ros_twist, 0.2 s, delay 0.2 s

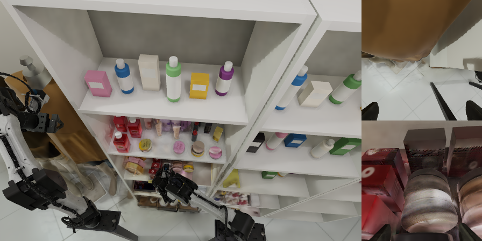R 363 58 44, 90 10 -41, 7 -99 -7, 73. L 278 477 662, 47 -2 -88, -1 -100 2, 94. Camera -110 -46 1315, 57 2 -82, 7 -100 2

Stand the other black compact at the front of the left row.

right_twist: {linear: {x: -0.072, y: -0.003, z: 0.082}, angular: {x: -0.02, y: 0.03, z: 0.02}}
right_gripper: {position: 0.070}
left_twist: {linear: {x: 0.000, y: 0.000, z: 0.000}, angular: {x: 0.00, y: 0.00, z: 0.00}}
left_gripper: {position: 0.094}
